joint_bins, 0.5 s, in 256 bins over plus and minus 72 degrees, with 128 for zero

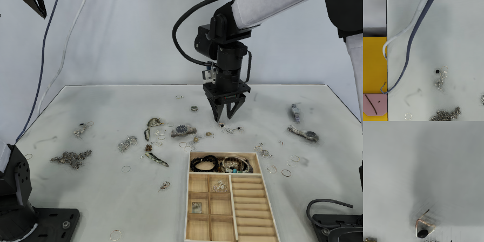R joints 36 118 87 -58 0 13, 313 -78 36, 2 2 -100, 40 -92 -1, 33. L joints 12 78 99 -84 6 11, 283 352 308, 48 -1 -88, -1 -100 1, 92. Camera -245 -1 426, 81 5 -59, 4 -100 -2

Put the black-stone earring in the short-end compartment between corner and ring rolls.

128 133 128 130 129 127 91 128 128 128 128 128 128 255
